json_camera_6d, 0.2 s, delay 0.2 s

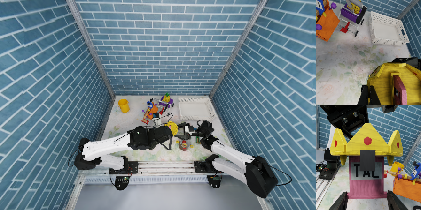R 114 172 673, -100 -5 0, 5 -90 43, 59. L 35 146 627, 37 -12 92, 91 -14 -39, 4. Camera 864, 1 -65 -76
{"right": {"position": [0.114, 0.172, 0.673], "rotation": [0.018, -0.426, -0.904, 0.046, -0.903, 0.427], "gripper": 0.059}, "left": {"position": [0.035, 0.146, 0.627], "rotation": [-0.178, -0.982, -0.060, 0.912, -0.142, -0.386], "gripper": 0.004}}

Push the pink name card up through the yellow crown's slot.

{"right": {"position": [0.114, 0.173, 0.673], "rotation": [0.018, -0.428, -0.903, 0.041, -0.902, 0.429], "gripper": 0.049}, "left": {"position": [0.041, 0.153, 0.643], "rotation": [-0.160, -0.986, -0.057, 0.916, -0.127, -0.380], "gripper": 0.000}}
